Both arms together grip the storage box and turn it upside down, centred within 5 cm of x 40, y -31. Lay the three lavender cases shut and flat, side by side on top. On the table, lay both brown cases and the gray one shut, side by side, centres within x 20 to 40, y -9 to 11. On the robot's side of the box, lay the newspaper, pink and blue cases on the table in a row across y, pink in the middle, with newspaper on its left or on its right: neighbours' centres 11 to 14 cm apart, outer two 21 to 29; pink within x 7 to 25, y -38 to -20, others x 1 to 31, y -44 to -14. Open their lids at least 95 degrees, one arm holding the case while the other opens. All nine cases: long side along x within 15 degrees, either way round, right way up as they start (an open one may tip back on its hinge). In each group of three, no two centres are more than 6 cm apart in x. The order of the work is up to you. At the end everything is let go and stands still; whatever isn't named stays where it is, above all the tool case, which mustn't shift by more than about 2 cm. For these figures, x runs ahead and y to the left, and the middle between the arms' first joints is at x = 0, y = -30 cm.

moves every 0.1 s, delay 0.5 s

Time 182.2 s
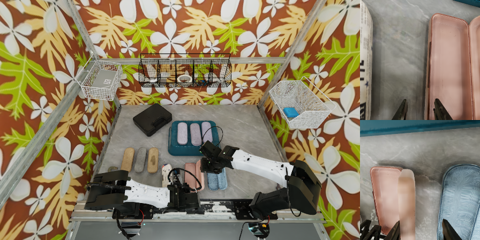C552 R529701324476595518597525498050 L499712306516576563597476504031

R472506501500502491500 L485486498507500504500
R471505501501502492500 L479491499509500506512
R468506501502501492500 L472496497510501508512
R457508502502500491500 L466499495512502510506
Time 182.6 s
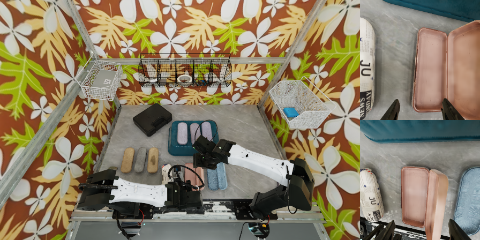C552 R519690325476595520597524501070 L500701305517575564597476504059

R467510500501500493500 L475496498510501506500
R470512500501501492500 L479497500510500505500
R470513500501501491500 L481499501510500504500
R458515501502500491500 L479503500511501506500
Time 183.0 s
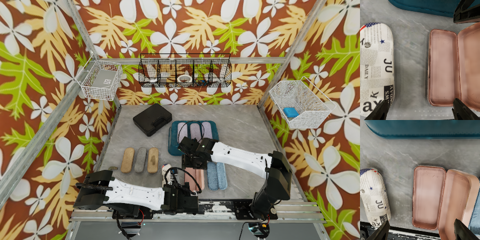C552 R510692325483597518599517502077 L494700303512574566598482502074

R458524496501500490500 L485509501509501505500
R467529494501500490500 L493511503508500503500
R477527494501501491500 L501510504506500500500
R486526494501501493500 L508509503504501497500
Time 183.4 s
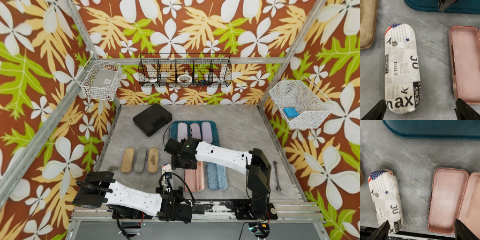C552 R497694326489598518599510504077 L483703301505570571600494500080

R489524495502502495500 L511508502503502495500
R491524495502502496500 L512507501503502495500
R491521496502501497500 L511504501503502496500
R491520498 L512501501503502497500
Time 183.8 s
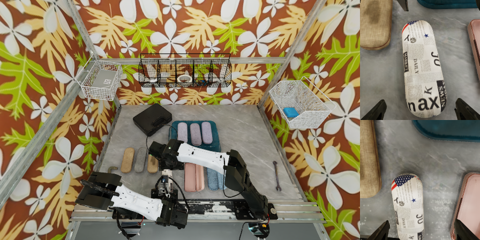C552 R484698326493598518600506506077 L477708301499566575600502499080

R491518499 L511499501503502497500
R491519499 L509498501503502497500
R493522499 L508498502503502498500
R495523498 L507497502503502498500
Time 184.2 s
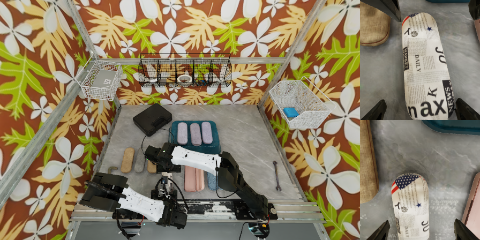C552 R481704324498598518600501505077 L476713301499565576600502499080

R496524498 L508496502503502498500
R495523498 L508496502503502498500
R495521498 L507495502503502499500
R496519498 L507495502503502499500
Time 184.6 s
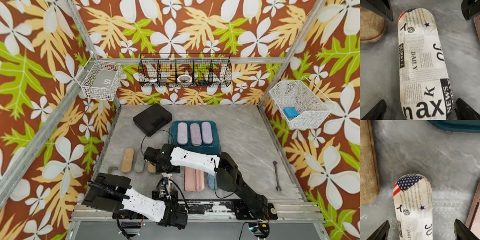C552 R480705325498598518600501505077 L477714301500565576600501499080

R496518497 L506495502504502499500
R497517497 L506495502504502499500
R497516497 L506495502503502499500
R497516497 L507495502503502499500
